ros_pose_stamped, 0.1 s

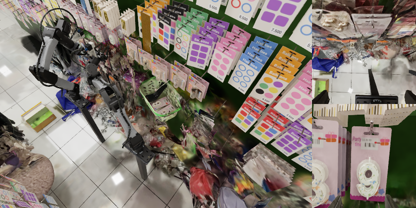R 272 174 1200, 93 10 37, 7 -99 8, 53. L 195 362 1111, 47 2 -88, 2 -100 -1, 93. Camera -260 -670 2002, 42 34 -84, 63 -78 0
right_pose: {position: {x: 0.2721, y: 0.1742, z: 1.2004}, orientation: {x: -0.560, y: -0.053, z: -0.827, w: 0.008}}
right_gripper: {position: 0.0530}
left_pose: {position: {x: 0.1951, y: 0.3623, z: 1.1110}, orientation: {x: -0.970, y: -0.010, z: -0.242, w: 0.008}}
left_gripper: {position: 0.0932}

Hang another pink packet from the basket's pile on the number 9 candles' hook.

right_pose: {position: {x: 0.2571, y: 0.1483, z: 1.2261}, orientation: {x: -0.575, y: -0.031, z: -0.817, w: 0.033}}
right_gripper: {position: 0.0526}
left_pose: {position: {x: 0.1951, y: 0.3623, z: 1.1110}, orientation: {x: -0.970, y: -0.010, z: -0.241, w: 0.008}}
